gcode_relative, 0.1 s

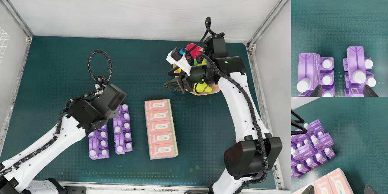R 399 -105 241, 11 82 -56, 93 -29 -24, 56. L 322 125 166, 53 7 -84, 12 -99 -1, 49. Camera 40 -20 907, 39 0 -92, 3 -100 2

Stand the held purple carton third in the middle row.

T1 G91 G1 X0.0 Y0.0 Z0.0 A0.0 B0.0 C0.0 S57.2
T2 G91 G1 X0.2 Y1.9 Z3.9 A-0.3 B-0.2 C0.3 S49.5
